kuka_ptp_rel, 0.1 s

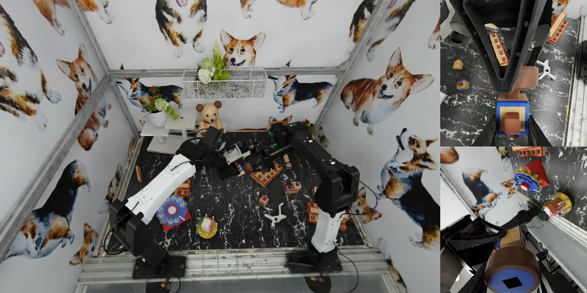R joints 16 110 106 -90 -70 19, 291 -51 279, -30 89 -35, -28 -43 -86, 51. L joints -38 91 94 -55 25 25, 277 0 274, 18 -65 -74, -95 -30 4, 31. Camera -130 71 884, 65 -2 -76, -3 -100 0

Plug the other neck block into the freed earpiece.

R: PTP_REL {A1 0.29, A2 -0.26, A3 -0.41, A4 1.17, A5 -0.01, A6 0.91}
R: GRIP(9.0)
L: GRIP(0.0)
